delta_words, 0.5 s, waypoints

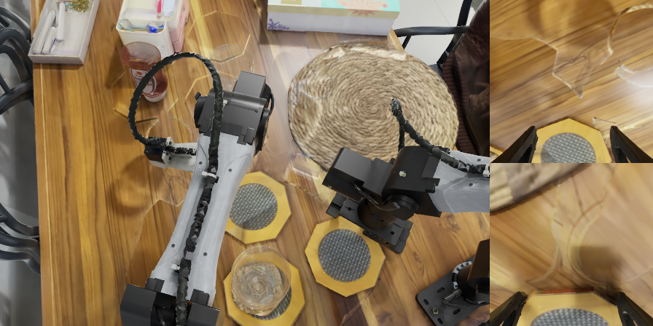R 213 700 177, 0 100 0, 85 0 -53, 93. L -70 634 242, -34 94 5, 18 1 98, 72. Camera 714, 0 92 40, 100 0 0

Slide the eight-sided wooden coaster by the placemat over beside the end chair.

R right 6 down 1 near 9 cw 2 tipright 1 L right 0 close 1
